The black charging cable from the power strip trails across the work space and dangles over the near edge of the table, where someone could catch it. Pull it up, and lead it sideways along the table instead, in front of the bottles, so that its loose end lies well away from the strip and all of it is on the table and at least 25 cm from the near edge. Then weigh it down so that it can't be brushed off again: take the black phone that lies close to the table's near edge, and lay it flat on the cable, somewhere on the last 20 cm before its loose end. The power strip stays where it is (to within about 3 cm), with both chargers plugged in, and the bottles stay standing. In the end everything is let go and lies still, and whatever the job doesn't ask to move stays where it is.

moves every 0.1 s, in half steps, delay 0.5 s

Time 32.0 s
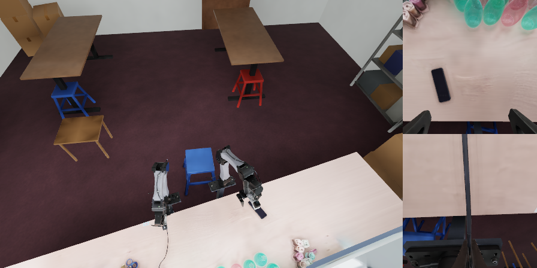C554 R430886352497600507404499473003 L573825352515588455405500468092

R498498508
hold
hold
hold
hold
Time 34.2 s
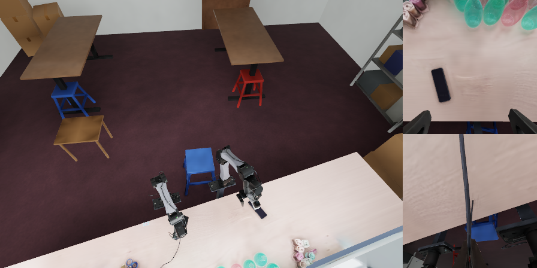C554 R469869336517596521405510531003 L573825352515588455405500468092

R644518390511568482498
R643518394511568482498
R618536401511556484498
R593556410510546488498
R554584428509530492498
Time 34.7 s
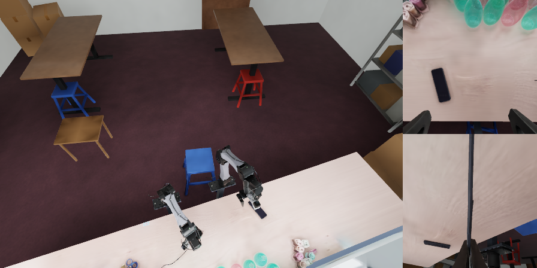C554 R497870314534593516431513571003 L573825352515588455405500468092

R532602439504518493498
R520600458502508494498
R516596465500504494498
R515592477
R516588488
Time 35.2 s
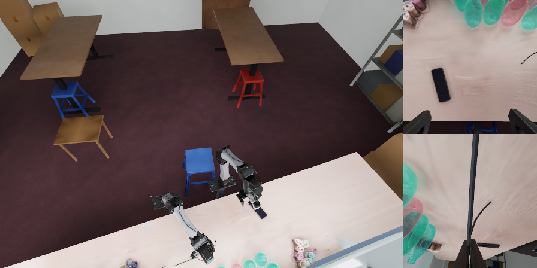C554 R515874298543590508457513589003 L573825352515588455405500468092

R515570492
R514552494
R512540493
R511538497
R509538498
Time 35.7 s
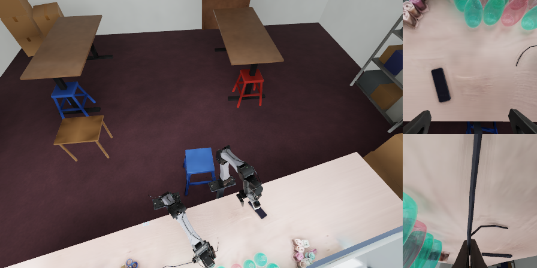C554 R517887292544589508461511591003 L573825352515588455405500468092

R508540500
R506536502
R504524501
R504510499
hold
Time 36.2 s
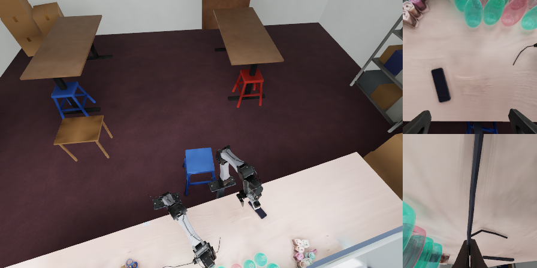C554 R518890291545589507461512591003 L573825352515588455405500468092

hold
hold
hold
L511518505502498501500
L520536510505494504500
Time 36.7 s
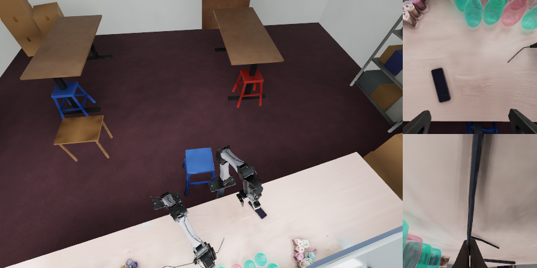C554 R519895291546588508462512592003 L573825352515588455405500468092

L540572520509488505500
L555588524507486504500
L567604528508484502500
L571604527504484501500
L574604524502484499500
L579606521504484499500
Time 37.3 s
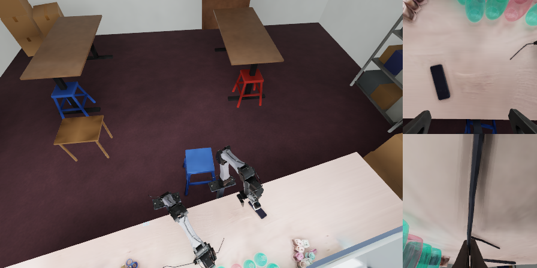C554 R519895291546588508462512592003 L575832354514591461407499464092

L580612517506486500500
L585622516508484500500
L577620516507488498500
L571614514504494495500
L557584506498500491500
